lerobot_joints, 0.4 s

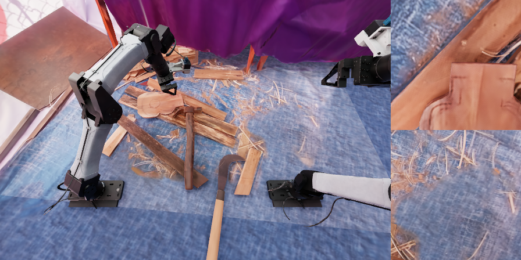R joints -12 76 98 -84 -6 -11, 275 -427 307, 47 1 -88, 0 -100 -1, 95. L joints -29 145 149 -83 8 44, 446 111 111, 10 -22 -97, -96 -28 -4, 95. Camera -34 1 616, 44 0 -90, 0 -100 0
{"right_j1.pos": -12.1, "right_j2.pos": 76.4, "right_j3.pos": 97.8, "right_j4.pos": -83.8, "right_j5.pos": -6.1, "right_j6.pos": -10.6, "right_grip.pos": 100, "left_j1.pos": -29.0, "left_j2.pos": 145.0, "left_j3.pos": 148.9, "left_j4.pos": -82.7, "left_j5.pos": 8.4, "left_j6.pos": 44.2, "left_grip.pos": 100}

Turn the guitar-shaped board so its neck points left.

{"right_j1.pos": -12.1, "right_j2.pos": 76.4, "right_j3.pos": 97.8, "right_j4.pos": -83.8, "right_j5.pos": -6.1, "right_j6.pos": -10.6, "right_grip.pos": 100, "left_j1.pos": -29.6, "left_j2.pos": 147.0, "left_j3.pos": 150.8, "left_j4.pos": -86.0, "left_j5.pos": 10.3, "left_j6.pos": 48.4, "left_grip.pos": 100}
